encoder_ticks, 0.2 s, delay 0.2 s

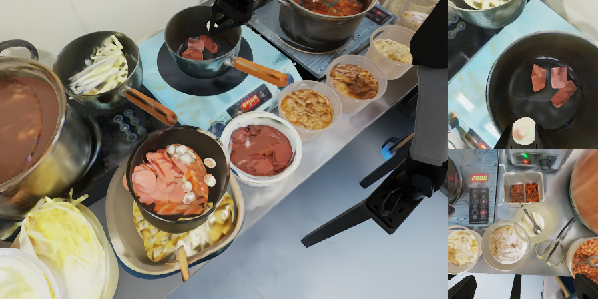R joints -13 75 98 -85 -6 -12, 267 -270 314, 46 2 -89, 1 -100 -1, 92. L joints 10 119 121 -62 -16 -29, 492 368 212, 40 36 -84, 68 -74 1, 20. Camera 111 665 591, 34 -29 -89, -64 -76 0
1904,2906,3158,1080,1980,1912,92,2166,3407,3420,1341,1868,1721,20

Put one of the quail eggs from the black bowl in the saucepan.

1904,2906,3158,1080,1980,1912,92,2145,3443,3456,1364,1829,1717,17
